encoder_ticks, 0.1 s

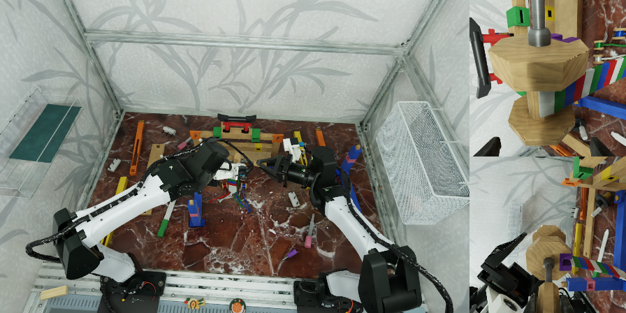R joints 15 73 46 12 -55 70, 307 -80 268, 32 93 -14, 6 -17 -98, 17. L joints -48 82 80 -42 -28 59, 315 61 265, 75 -17 -64, -64 3 -77, 71. Camera -155 -23 967, 57 3 -82, 6 -100 0
2218,2881,2572,2181,1428,2844,17,1496,2976,2957,1565,1735,2716,71

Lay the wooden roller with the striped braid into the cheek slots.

2185,2955,2658,2197,1348,2849,0,1521,2903,2932,1569,1754,2631,71
